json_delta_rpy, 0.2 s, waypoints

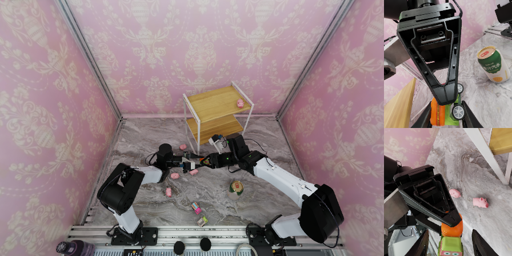R 278 -19 190, 18 80 -57, 45 -58 -67, 55. L 286 3 178, 3 -100 -6, -78 2 -63, 35. Camera -101 42 906, 63 1 -77, 0 -100 -1

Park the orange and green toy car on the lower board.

{"right": {"position": {"x": 2.2, "y": -0.4, "z": 1.7}, "rotation": {"roll": 0.1, "pitch": -0.6, "yaw": -0.4}, "grip": 0.55}, "left": {"position": {"x": 0.0, "y": 0.0, "z": -0.3}, "rotation": {"roll": 0.1, "pitch": 0.0, "yaw": 0.0}, "grip": 0.00}}
